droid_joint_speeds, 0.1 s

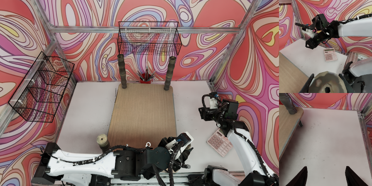R joints -11 63 46 -22 -12 -11, 335 -330 193, 77 7 -63, 9 -100 0, 65. L joints -92 77 69 -8 -30 -8, 77 -119 355, 48 -84 -24, -87 -50 1, 38. Camera -112 61 894, 63 -2 -78, -2 -100 1

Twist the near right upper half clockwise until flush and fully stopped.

[0.00, 0.00, 0.00, 0.00, 0.00, 0.00, 0.27, -0.03, 0.01, 0.00, 0.02, -0.09, -0.05, 0.62]
